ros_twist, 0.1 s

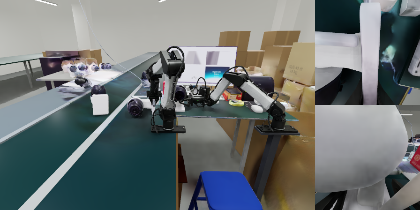R 330 212 63, -3 100 -1, 100 3 4, 93. L 241 407 63, 24 7 -97, 14 -99 -4, 19. Camera -857 344 489, 93 3 -37, 3 -100 0

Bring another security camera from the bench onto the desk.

right_twist: {linear: {x: 0.001, y: -0.015, z: 0.050}, angular: {x: 0.00, y: 0.00, z: 0.00}}
right_gripper: {position: 0.094}
left_twist: {linear: {x: -0.036, y: -0.014, z: 0.033}, angular: {x: -0.10, y: 0.17, z: 0.00}}
left_gripper: {position: 0.000}
